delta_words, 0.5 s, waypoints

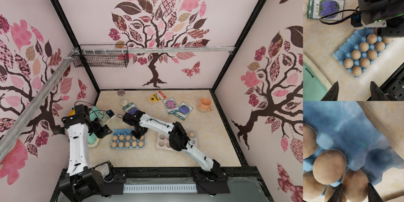R -85 833 369, 1 100 -1, 69 0 72, 37. L -267 668 338, 33 88 34, 72 0 -70, 49. Camera 888, -1 77 64, 100 1 0

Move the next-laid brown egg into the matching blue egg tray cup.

R up 5 tipaway 0 open 12 L right 1 tipaway 0 close 1
